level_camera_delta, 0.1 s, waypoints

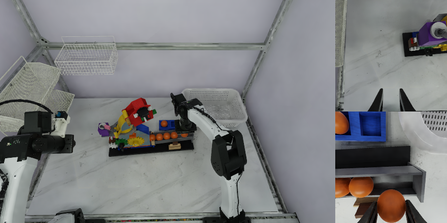R 98 782 526, 4 98 18, 100 -5 7, 39. L -370 623 363, 0 85 52, 100 -1 2, 21. Camera 891, 1 76 65, 100 -1 0

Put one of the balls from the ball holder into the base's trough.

R490501515510498506497 L500500500500502500499
